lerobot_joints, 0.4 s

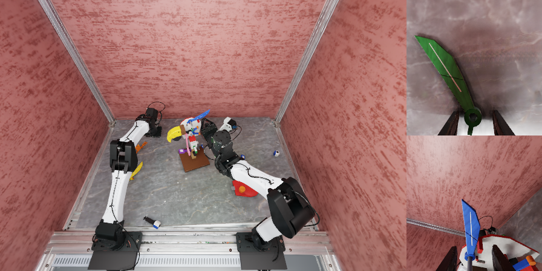R joints 33 87 55 32 14 71, 424 -70 316, 94 34 0, 12 -33 -94, 35. L joints -6 153 137 -50 -9 -5, 600 254 16, 40 10 -91, 1 -99 -10, 36. Camera -124 -60 889, 64 0 -77, 0 -100 0
{"right_j1.pos": 33.3, "right_j2.pos": 86.7, "right_j3.pos": 54.8, "right_j4.pos": 32.0, "right_j5.pos": 13.5, "right_j6.pos": 71.1, "right_grip.pos": 39, "left_j1.pos": -6.1, "left_j2.pos": 153.2, "left_j3.pos": 136.7, "left_j4.pos": -50.0, "left_j5.pos": -8.7, "left_j6.pos": -4.7, "left_grip.pos": 41}

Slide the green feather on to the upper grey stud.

{"right_j1.pos": 33.3, "right_j2.pos": 86.7, "right_j3.pos": 54.8, "right_j4.pos": 32.0, "right_j5.pos": 13.5, "right_j6.pos": 71.1, "right_grip.pos": 38, "left_j1.pos": -6.2, "left_j2.pos": 154.0, "left_j3.pos": 137.4, "left_j4.pos": -50.7, "left_j5.pos": -9.4, "left_j6.pos": -4.5, "left_grip.pos": 36}
